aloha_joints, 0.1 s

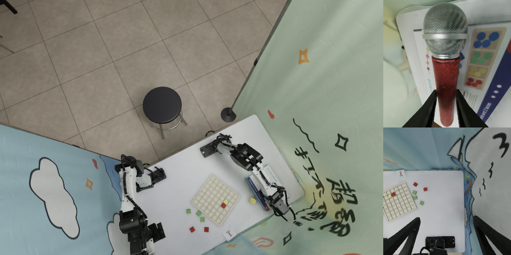R joints -12 76 98 -83 -6 -11, 277 -276 308, 50 -1 -87, -1 -100 1, 94. L joints 13 114 85 -57 -23 12, 368 380 66, 0 41 -91, 3 -91 -41, 34. Camera 133 -10 1358, -22 11 -97, 46 89 0
[0.222, 1.983, 1.492, -0.987, -0.407, 0.210, 0.37, -0.217, 1.330, 1.713, -1.442, -0.098, -0.193, 1.00]

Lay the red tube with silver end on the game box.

[0.219, 1.983, 1.489, -0.984, -0.408, 0.207, 0.59, -0.217, 1.330, 1.713, -1.442, -0.098, -0.193, 1.00]
